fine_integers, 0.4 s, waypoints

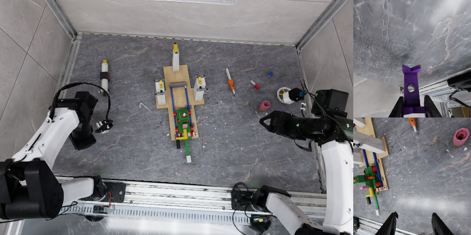R 253 -286 198, 37 36 -86, -7 -91 -41, 47. L 166 383 79, -24 35 -91, -78 -62 -3, 26. Camera 23 20 829, 34 1 -94, 6 -100 1
25315,-28636,19794,-26842,2043,-4971,4735,16615,38270,7877,-25944,12376,5579,2582

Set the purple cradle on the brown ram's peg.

25315,-28634,19795,-26826,2035,-4961,4782,24744,28139,10906,-28127,13885,-741,1288
